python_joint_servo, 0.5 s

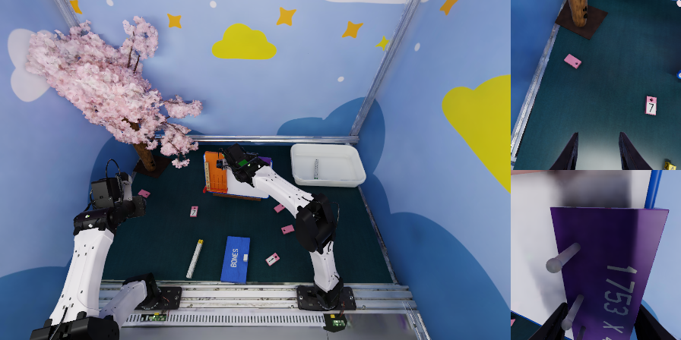R joints 42 116 106 -41 37 -54, 457 -37 212, 77 -12 -62, 61 -9 78, 59. L joints 13 55 54 -49 2 1, 264 363 210, 65 12 -75, 19 -98 0, 38. Camera -135 -51 894, 63 -1 -78, 0 -100 1
right.servo_j([0.732, 2.026, 1.858, -0.718, 0.646, -0.948])
right.gripper.move(0.059)
left.servo_j([0.222, 0.955, 0.951, -0.856, 0.028, 0.021])
left.gripper.move(0.038)

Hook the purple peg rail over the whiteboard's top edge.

right.servo_j([0.732, 2.020, 1.856, -0.724, 0.647, -0.948])
right.gripper.move(0.079)
left.gripper.move(0.039)
